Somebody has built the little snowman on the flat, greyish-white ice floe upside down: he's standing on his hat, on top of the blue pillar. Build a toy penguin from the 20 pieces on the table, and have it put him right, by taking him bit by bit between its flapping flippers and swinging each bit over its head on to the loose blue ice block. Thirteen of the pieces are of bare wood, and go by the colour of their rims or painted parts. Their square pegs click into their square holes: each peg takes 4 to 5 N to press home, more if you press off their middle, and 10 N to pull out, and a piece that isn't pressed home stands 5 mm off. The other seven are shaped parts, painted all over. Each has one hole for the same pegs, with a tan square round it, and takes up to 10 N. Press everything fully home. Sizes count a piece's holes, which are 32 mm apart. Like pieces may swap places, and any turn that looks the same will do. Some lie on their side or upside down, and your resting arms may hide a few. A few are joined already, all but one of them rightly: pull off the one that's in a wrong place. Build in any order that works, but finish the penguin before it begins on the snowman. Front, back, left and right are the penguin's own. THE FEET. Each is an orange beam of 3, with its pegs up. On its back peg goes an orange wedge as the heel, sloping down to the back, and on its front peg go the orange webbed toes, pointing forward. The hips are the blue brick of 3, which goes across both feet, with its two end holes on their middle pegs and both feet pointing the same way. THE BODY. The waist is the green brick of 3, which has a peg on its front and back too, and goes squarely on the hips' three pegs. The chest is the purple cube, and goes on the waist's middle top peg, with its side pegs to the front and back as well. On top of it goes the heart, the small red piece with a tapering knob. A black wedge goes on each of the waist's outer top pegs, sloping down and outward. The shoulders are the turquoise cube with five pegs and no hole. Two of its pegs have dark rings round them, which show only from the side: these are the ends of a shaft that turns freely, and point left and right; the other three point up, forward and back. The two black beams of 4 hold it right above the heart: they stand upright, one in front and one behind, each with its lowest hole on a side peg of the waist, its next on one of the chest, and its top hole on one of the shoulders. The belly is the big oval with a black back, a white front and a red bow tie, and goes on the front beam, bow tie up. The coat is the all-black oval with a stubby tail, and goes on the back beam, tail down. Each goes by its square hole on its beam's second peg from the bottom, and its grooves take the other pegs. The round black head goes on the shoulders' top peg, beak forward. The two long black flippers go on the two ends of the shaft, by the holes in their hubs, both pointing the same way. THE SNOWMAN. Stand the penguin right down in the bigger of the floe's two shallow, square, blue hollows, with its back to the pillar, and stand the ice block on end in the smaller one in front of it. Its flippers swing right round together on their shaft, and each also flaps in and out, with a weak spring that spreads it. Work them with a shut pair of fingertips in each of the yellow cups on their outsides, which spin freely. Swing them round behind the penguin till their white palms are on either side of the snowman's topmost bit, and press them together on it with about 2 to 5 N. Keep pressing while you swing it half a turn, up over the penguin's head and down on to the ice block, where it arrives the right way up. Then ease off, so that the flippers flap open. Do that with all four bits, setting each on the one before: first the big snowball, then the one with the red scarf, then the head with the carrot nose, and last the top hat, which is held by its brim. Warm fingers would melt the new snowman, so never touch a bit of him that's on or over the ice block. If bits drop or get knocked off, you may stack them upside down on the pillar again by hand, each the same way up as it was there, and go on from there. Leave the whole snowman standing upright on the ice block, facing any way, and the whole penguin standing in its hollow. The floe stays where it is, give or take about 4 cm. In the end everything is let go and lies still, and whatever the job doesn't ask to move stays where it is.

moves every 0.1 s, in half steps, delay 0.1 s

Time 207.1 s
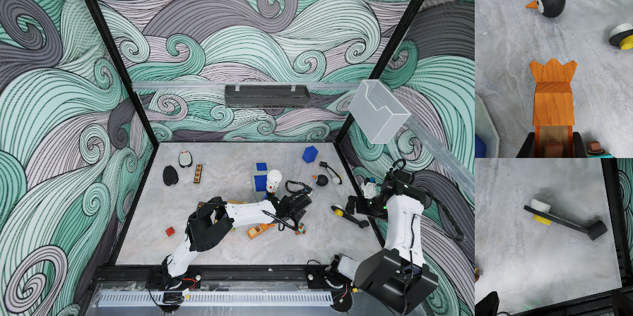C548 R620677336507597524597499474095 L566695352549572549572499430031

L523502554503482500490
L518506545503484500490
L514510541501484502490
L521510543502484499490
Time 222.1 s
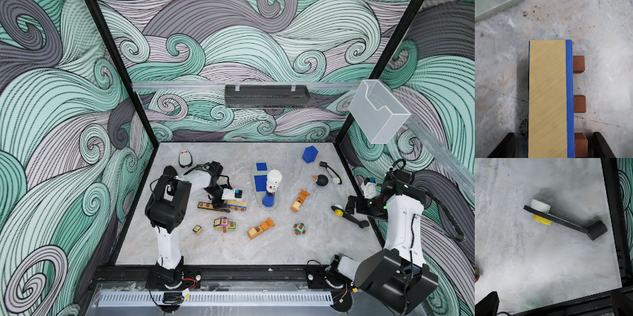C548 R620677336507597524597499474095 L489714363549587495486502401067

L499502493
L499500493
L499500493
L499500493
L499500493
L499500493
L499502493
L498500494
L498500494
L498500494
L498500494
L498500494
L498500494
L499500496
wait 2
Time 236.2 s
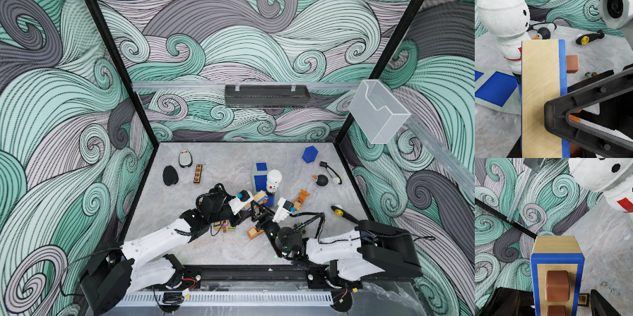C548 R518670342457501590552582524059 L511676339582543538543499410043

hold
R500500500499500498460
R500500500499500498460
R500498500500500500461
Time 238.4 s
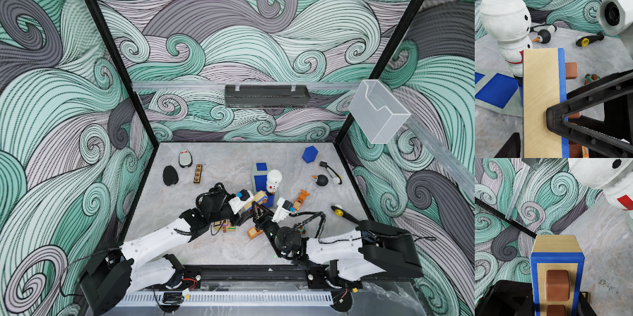C548 R518670342457502590553582523031 L512675340582542538543499410058

R503496500 L497510500
R503496500 L488504495
R503496500 L479500491
R502496499 L470496484
L466500482
L466508479493502504500
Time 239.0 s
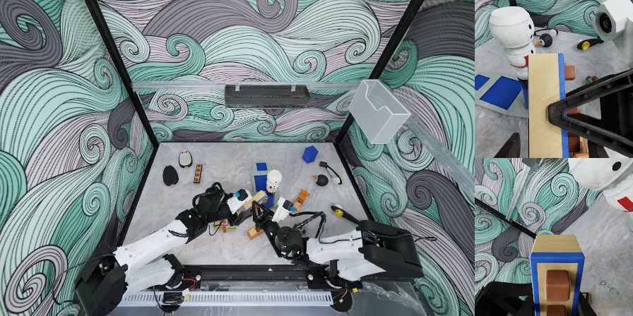C548 R518670343457502590552582523031 L509672339582540541544501410058

L470518478490502506500
L476528478488502508500
L479534479488502510500
L477534480488502510500
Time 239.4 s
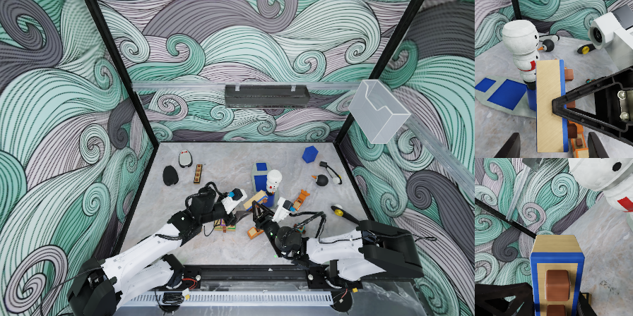C548 R518670343457502590552582523031 L506668338583537542544502410058

L476532481488502510500
L477532483488502508500
L484534485488502508500
L488536486488504508500
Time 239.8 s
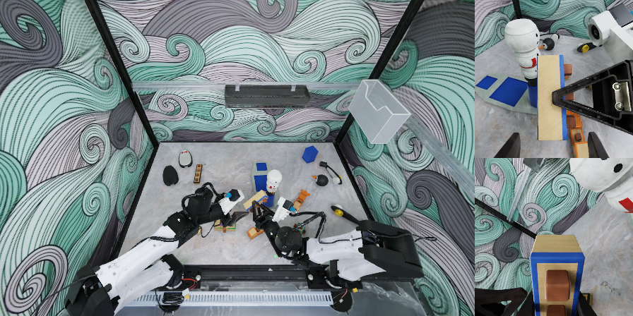C548 R518669343457501590552582524031 L504667337583538542544502410058

L491538487487504509500
L492538488488502508500
R503504500 L494536490488502508500
L494534490490502506500
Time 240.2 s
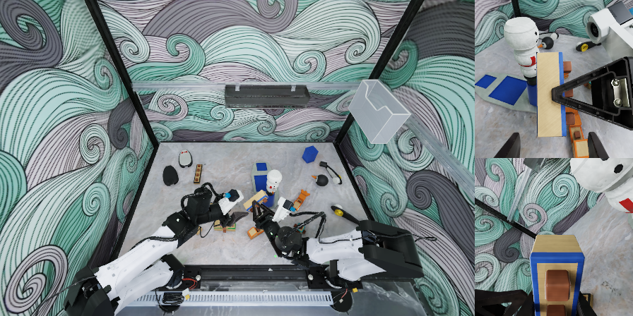C548 R518669343457501590552582524031 L503667336583539541544502410058

L494534490490502506500
L494534490490502506500
L494534490490502506500
L494534490490502506500
L493532492491500508500
L495524494492500507500
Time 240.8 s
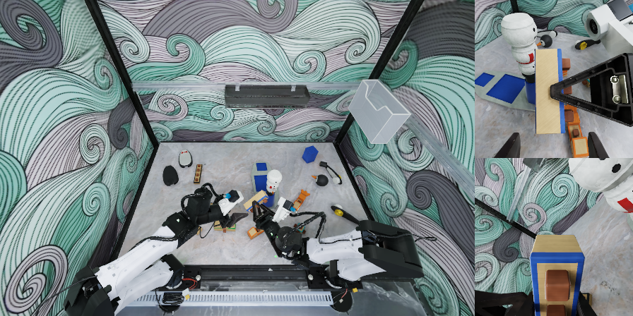C548 R518670342457501590552582524031 L503669336583540540543501410058

L497514497
L499510498
L499508498
L499508498
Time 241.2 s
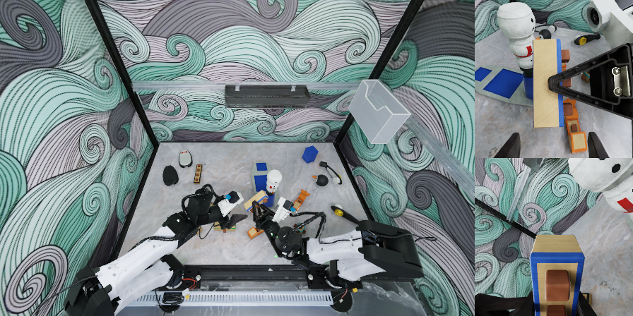C548 R518670342457501590552582524031 L502671335582542539543499410058

L500506500
L500506500
L500506500
L500506500
L500506500
L500506500
L500506500
L500504500
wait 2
R500502500499498496490 L493502501498498501500
R500504500499498493490 L486504502497494503500
R499506498498496483490 L470504505494486508500
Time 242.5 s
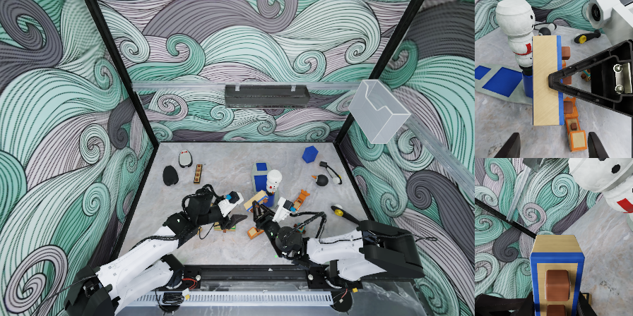C548 R518669342457502590552582524031 L502672335581543538543499410058

R497512500496492474490 L456502507491480511500
R496518498494490463490 L437502510486470517500
R494520500493486456490 L424498513483464520500
R489522499491484450490 L417496514480460523500
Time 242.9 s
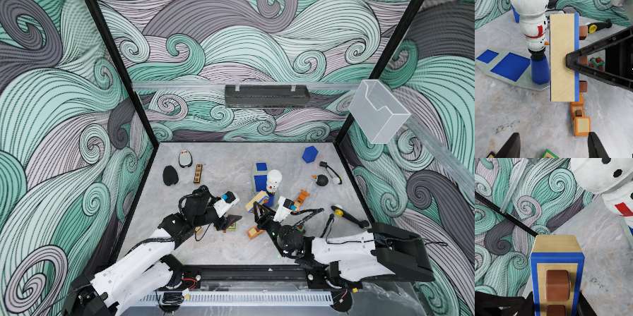C548 R519671342455508589561576524031 L496674335575551543551498414058

R489524499490482448490 L411500513477458522500
R489528496487482445490 L409506510474458525500
R493532495486482444490 L406508507471458525500
R495532494484482445490 L405506506471460522500
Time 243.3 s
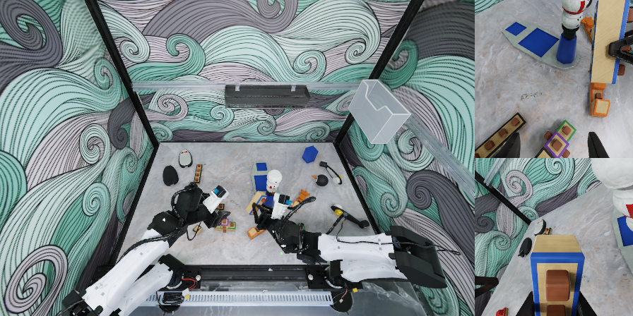C548 R519673342452523584575561526031 L483673338559563551567497426058

R498530494483482446490 L406508505471460522500
R499528496480480449490 L406510502469460522500
R500526494478480450490 L411508501469462522500
R502526493477480452490 L408506500469464522500
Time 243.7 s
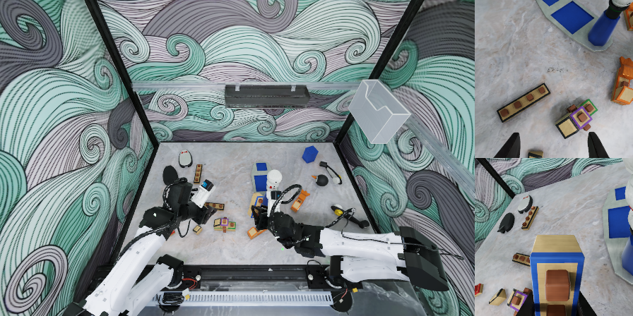C548 R518676342453542578586543529031 L469673340541575552582495443058

R499530490475480450490 L408506498469464522500
R501536492472480450490 L408504498467466520500
R503538492470480450490 L410504496467468520500
R506536489467482452490 L410502496468468518500
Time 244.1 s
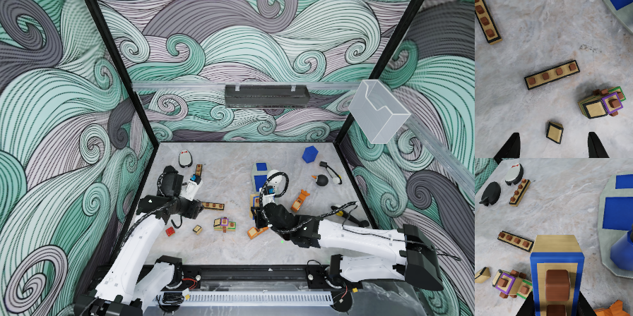C548 R518677341456558569590529533031 L457675342525586545591495459058

R508532488466482455490 L410502493468470518500
R507532486465482456490 L420500493469474516500
R509532487463482458490 L430500492472478514500
R509532487462482459490 L450498491479484510500
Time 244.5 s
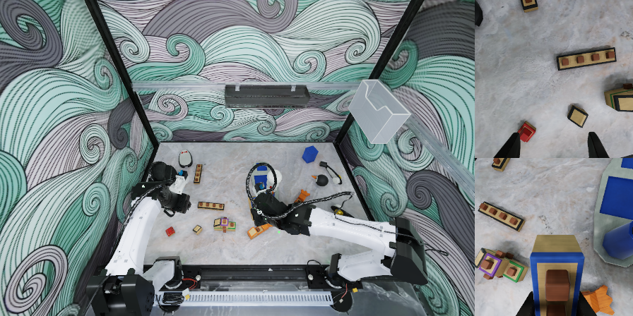C548 R518681341467577554592513538031 L442676343510594532598497478058

R511532485459482459490 L462496490484488509500
R513532484458484460490 L480492489490494506500
R513530481456484461490 L488490492495498504500
R517530480454486463490 L492490494
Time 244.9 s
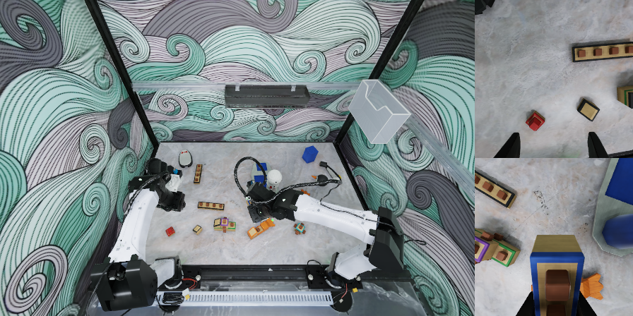C548 R518684341477589539590504543031 L438677343506597525599498484058

R519530479453486464490 L493490495
R519530479453488467490 L493490495
R519530476453490470490 L493490495
R517532477461492476490 L495490497
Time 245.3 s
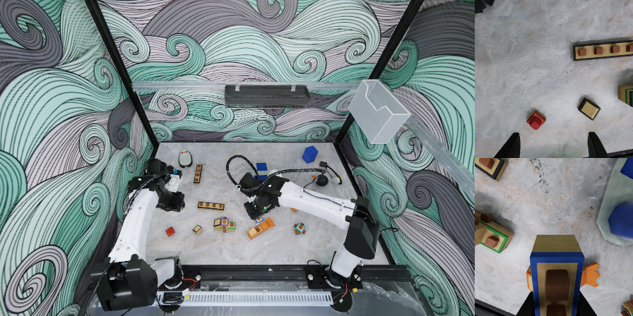C548 R518687341491598517587500549031 L437677343505597524599499484058

R517532477471494482490 L496490495
R516528481480496486490 L496490495
R512524487485498489490 L496490495
R511526491489500491490 L496490495
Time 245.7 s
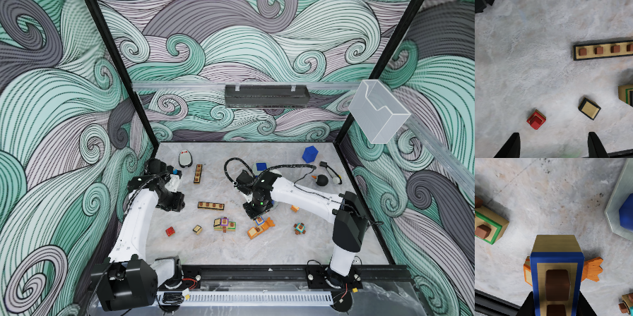C548 R519690340496600506586500552031 L437677343505597524599499484058

R509528492491502492490 L496490495
R510532494491502492490 L496492498
R509532495491502492490 L496494498
R507528496492502494490 L496498498
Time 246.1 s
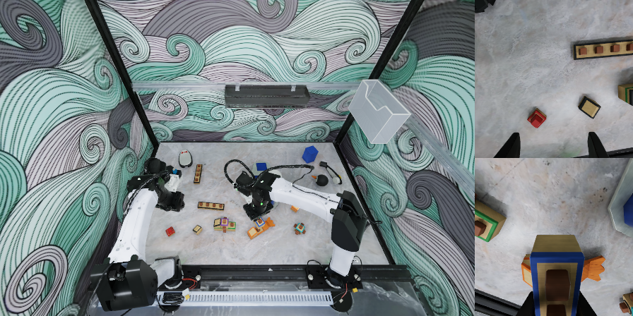C548 R519692339498600504585500552031 L437676343505597524599499484058

R506524498493502492490 L499498498
R507520496493502492490
R509520495493502492490
R509518495493502492490
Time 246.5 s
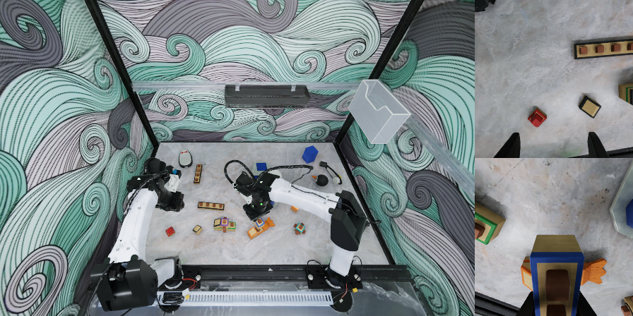C548 R519693339497600504585500552031 L437676342505597524599499484058

R509518495493502492490
R509518495493502492490
R509518495493502492490
R509518495493502492490
R509518495493502492490
R509518495493502492490
R507516496495502494490
R505510496496502495490
R505504496
R505502496
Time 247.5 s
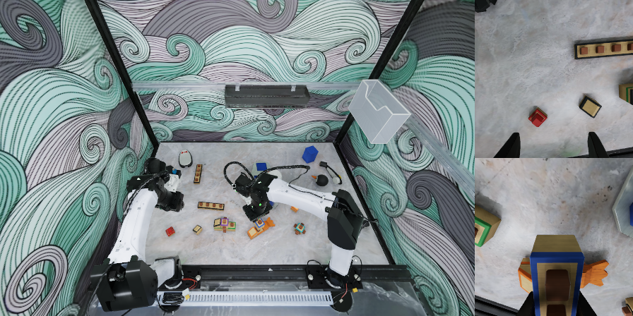C548 R519695339500600502585499552031 L437676342504597524599499484058

R505502496
R505502496
R505502496
R505502496
R503500497
R503500497
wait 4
R503506497
R502510499
R502516499499500498490
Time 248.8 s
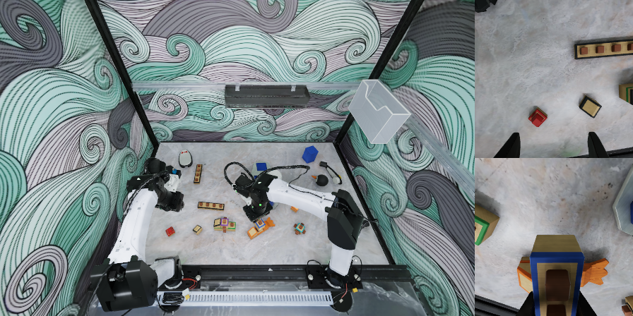C548 R520696338500600502585499552031 L437676342504597524599499484059

R500520500
R497514503
R495514504
R492512507
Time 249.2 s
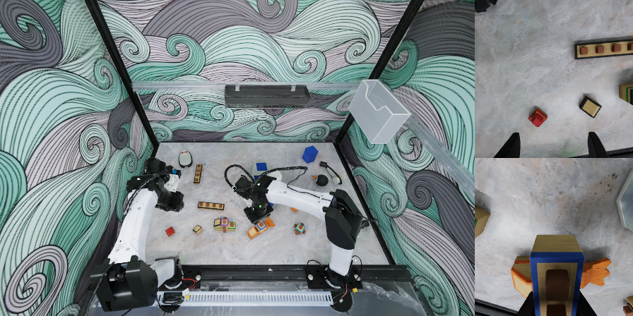C548 R521698337503600500585498552031 L437676342504597524599499484059

R492514507
R492516507
R491510505
R491506505
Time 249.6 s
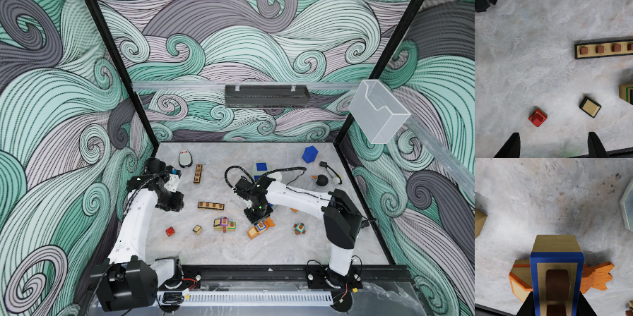C548 R521700337502600500585498552031 L437676342504597524599499484059

R491502505
R492502507
R494502505
R495502504
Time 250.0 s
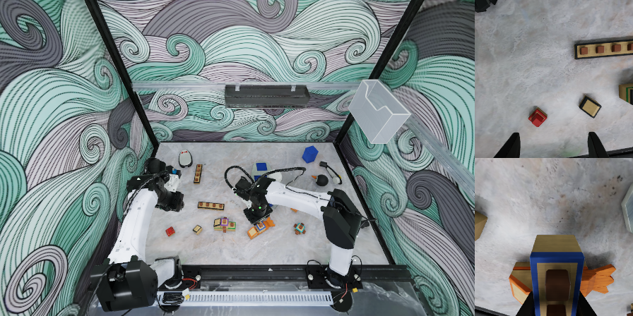C548 R521701338502600500585498552031 L437676342504597524599499484059

R497502503
R497500503
R497500503
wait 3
R496502501
R496504501
R494506502500500503490
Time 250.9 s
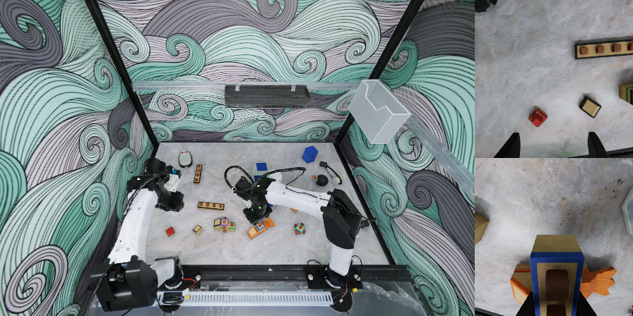C548 R520701338501600501585499552031 L437676342504597524599499484059

R493508501
R494506500
R497504500
hold
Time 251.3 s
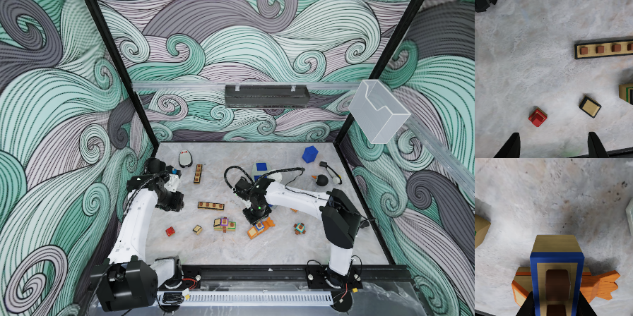C548 R520702338500600501585500552031 L437676342504597524599499484059

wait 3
R499504498
R499510498
R499514498
R497516500
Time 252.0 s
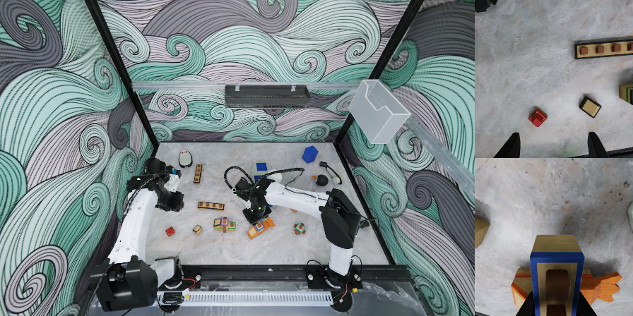C548 R520703338500600501585500552031 L437676342504597524599499484059

R497514500
R496512501
R499510498
R499506498
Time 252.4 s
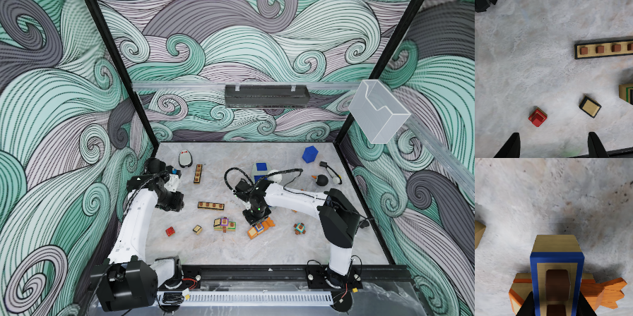C548 R520705338500600501585500552031 L437676342504597524599499484059

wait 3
R499506498
R500510500
R504520499497500497490
R510530496498500494490
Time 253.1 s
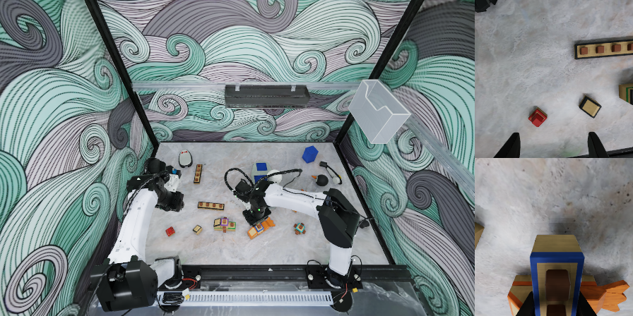C548 R520706338500600501585500552031 L437676342504597524599499484059

R513534494496500493490
R516538494496500490490
R513532494495500488490
R515532493494500487490
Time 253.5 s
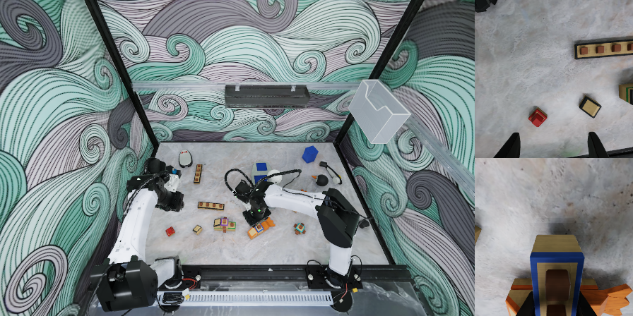C548 R520707338500600501585500552031 L437676342504597524599499484059

R515532493497500487490
R513532494498500489490
R515532495498500491490
R516532497499500493490
R517532496496500493490
R518532493492500494490
R518532493492500491490
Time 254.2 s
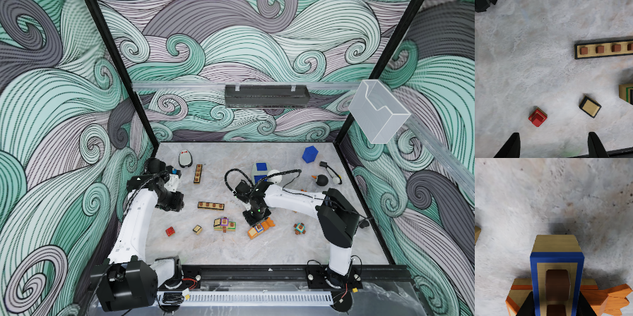C548 R520707338499600501586500552031 L437676342504597524599499484059

R516534491491500489490
R518532493492500488490
R516532494496500490490
R512526495496500493490
R509520495498500494490
R505508496497500497490
R500494497498500501490
R499488498
R500482500
R500486500
R500488500
R499490498
R499490498
R499488498
R499490498
R499490498
R499490498
R499488498
R499490498
R500490500
R499490498
R500490500
R499490498
R499490498
R499478498
R499466498
R503448497500498500490
R504432499
R526428493503488503490
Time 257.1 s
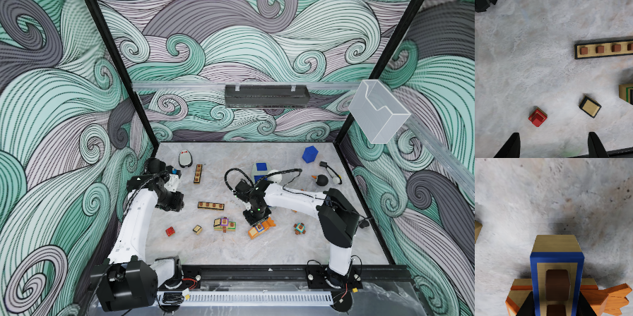C548 R520705338501600499586500552031 L437676342504597524599499484059

R549426487503480503490
R572430480503472503490
R587442472501466502490
R592456468502462499490
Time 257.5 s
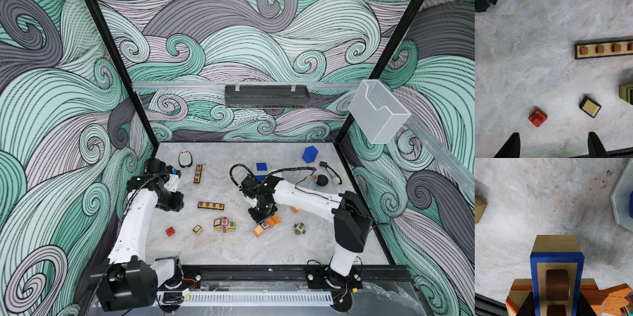C548 R526696337499600500582501557031 L437676342504597524599499484059

R591466464502466499490
R588472461503472500490
R588476461503476500490
R563480472503482500490
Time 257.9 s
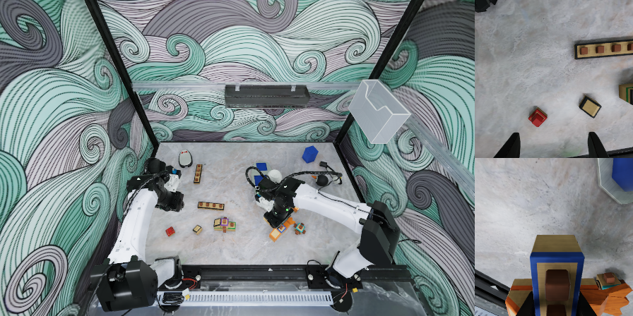C548 R539693332500600500575500567031 L437676342504597524599499484059

R561484473501486502490
R566490469502488499490
R582494461502490499490
R563490466503492500490
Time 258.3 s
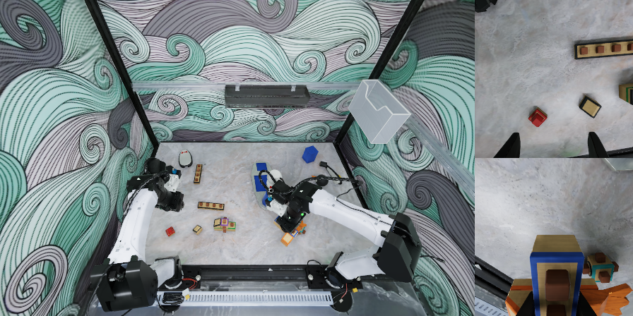C548 R549692328499600500571500570031 L437676342504597524599499484059

R565490471503490500490
R571492473502490499490
R586494468500490497490
R589492489500488497490
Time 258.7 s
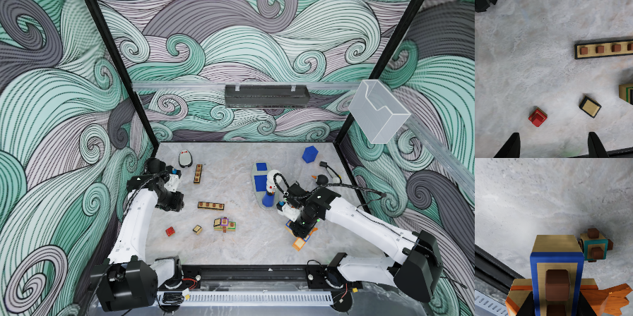C548 R562691322499600501570500571031 L437676342504597524599499484059

R584494515500484497490
R581496536500480497490
R554498522500476497490
R536498538500474497490
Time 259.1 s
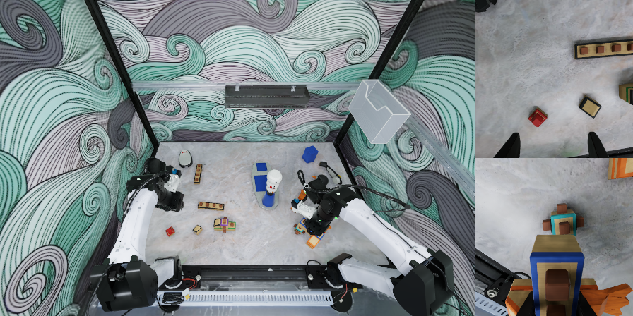C548 R574690325498600502572500570031 L437676342504597524599499484059

R524498556500476497490
R527494580502482499490
R517488596508484501490
R510484603511484501490
